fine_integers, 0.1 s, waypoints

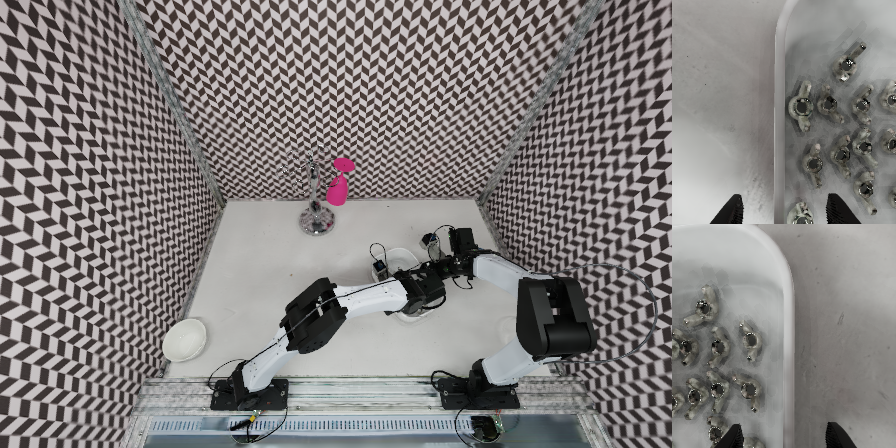R 346 -225 64, 35 38 -85, 44 -87 -21, 46. L 267 -94 67, 52 7 -85, 43 -88 19, 46. Camera -114 67 885, 63 0 -78, 0 -100 -1
34645,-22504,6410,-26949,-5663,-6307,4618,26658,-9356,6717,28686,7412,8345,4643

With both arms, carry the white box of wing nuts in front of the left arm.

34673,-22571,5046,-27130,-5441,-6312,4582,27486,-8982,5334,28830,7432,8402,4608
